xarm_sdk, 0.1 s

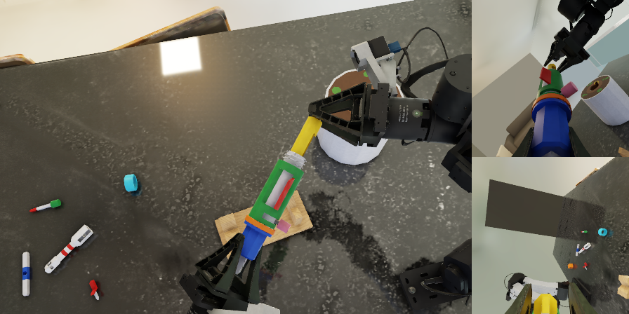R 256 -128 332, 41 91 -10, 16 -18 -97, 36. L 109 15 287, 68 -69 24, -38 -62 -69, 30. Camera 5 8 844, 39 -2 -92, -24 -97 -8
right.set_servo_cartesian([256.4, -128.2, 332.4, -95.8, -12.6, -22.8])
right.set_gripper_position(332)
left.set_servo_cartesian([109.3, 14.9, 287.0, -70.4, -43.2, -148.8])
left.set_gripper_position(275)

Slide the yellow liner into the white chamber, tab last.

right.set_servo_cartesian([250.3, -129.5, 338.5, -97.0, -12.2, -8.6])
right.set_gripper_position(328)
left.set_servo_cartesian([110.1, 16.3, 287.2, -70.4, -43.4, -148.5])
left.set_gripper_position(0)
